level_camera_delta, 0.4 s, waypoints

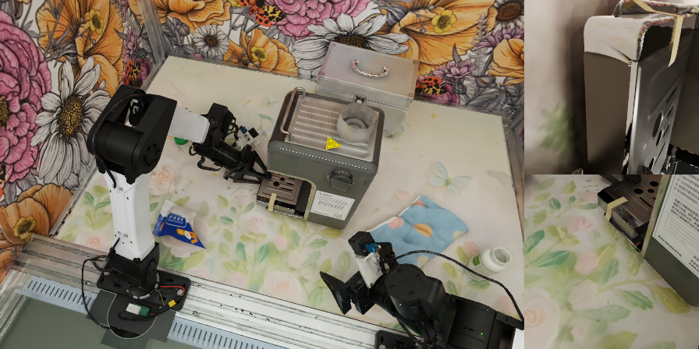R 168 646 209, -51 54 67, 79 0 61, 96. L 11 742 465, 83 51 -24, 50 -86 -12, 34. Camera 771, 1 84 54, 100 -1 0

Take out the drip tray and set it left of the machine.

R500497502501501501501 L507495499496500487493
